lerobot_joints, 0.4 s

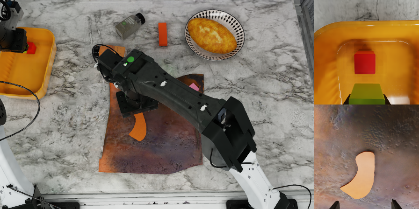R joints 50 133 121 -79 -1 33, 286 40 77, -4 -1 -100, 29 -96 0, 53. L joints 15 133 117 -58 6 20, 506 418 77, 30 -4 -95, -11 -99 0, 29. Camera 4 3 863, 36 -2 -93, -1 -100 2
{"right_j1.pos": 49.5, "right_j2.pos": 132.9, "right_j3.pos": 121.2, "right_j4.pos": -79.2, "right_j5.pos": -1.4, "right_j6.pos": 33.2, "right_grip.pos": 57, "left_j1.pos": 15.0, "left_j2.pos": 132.8, "left_j3.pos": 116.9, "left_j4.pos": -58.0, "left_j5.pos": 6.2, "left_j6.pos": 20.1, "left_grip.pos": 31}

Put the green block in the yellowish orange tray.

{"right_j1.pos": 49.6, "right_j2.pos": 132.7, "right_j3.pos": 120.7, "right_j4.pos": -77.9, "right_j5.pos": -0.5, "right_j6.pos": 33.6, "right_grip.pos": 58, "left_j1.pos": 15.5, "left_j2.pos": 135.6, "left_j3.pos": 110.7, "left_j4.pos": -52.1, "left_j5.pos": 5.3, "left_j6.pos": 20.3, "left_grip.pos": 0}
